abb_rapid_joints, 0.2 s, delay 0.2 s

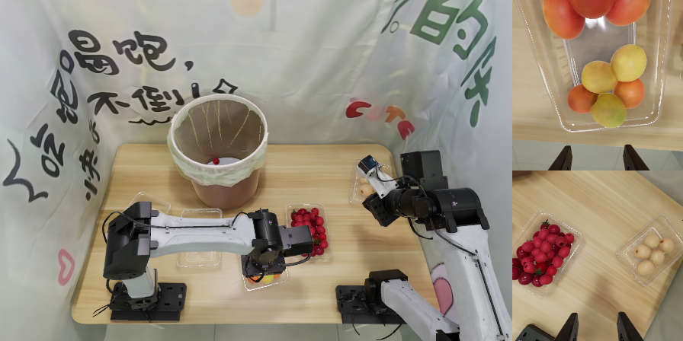R joints 7 51 66 -76 -7 -28, 189 -267 244, 47 18 -86, 56 -82 14, 34. L joints -79 100 77 -68 0 -87, 57 1 105, -1 1 -100, 12 -99 -1, 44. Camera -152 21 898, 54 0 -84, 1 -100 1
T_ROB_R: MoveAbsJ [6.6,50.7,66.2,-76.1,-6.9,-28.1], vmax, fine, tool0;
T_ROB_R: g_MoveTo 33.6;
T_ROB_L: MoveAbsJ [-79.5,100.0,77.4,-68.1,0.4,-86.7], vmax, fine, tool0;
T_ROB_L: g_MoveTo 43.7;

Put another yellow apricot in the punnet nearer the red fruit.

T_ROB_R: g_MoveTo 34.4;
T_ROB_L: MoveAbsJ [-80.9,102.1,80.6,-69.1,0.6,-87.5], vmax, fine, tool0;
T_ROB_L: g_MoveTo 42.7;
